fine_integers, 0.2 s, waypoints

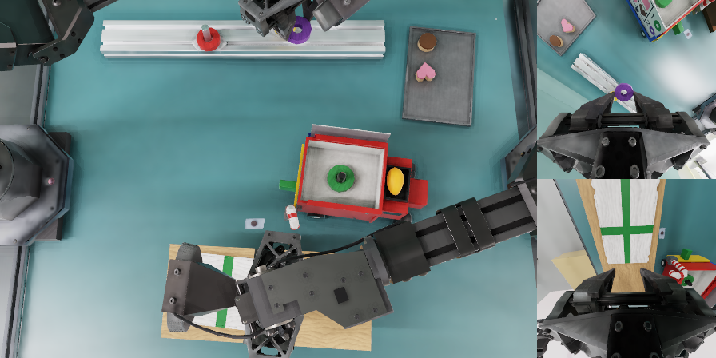R -176 6 134, 0 0 -100, 99 -11 0, 53. L 208 -21 165, -15 -7 -99, -69 72 5, 39. Camera -167 -9 796, 23 4 -97, 1 -100 -4
-17562,623,13394,23336,20988,4,5336,20820,-2059,16536,11172,-27553,156,3922

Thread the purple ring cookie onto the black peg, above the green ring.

-17557,621,13378,23335,20987,4,5292,17556,-3182,18754,9983,-28002,608,2506
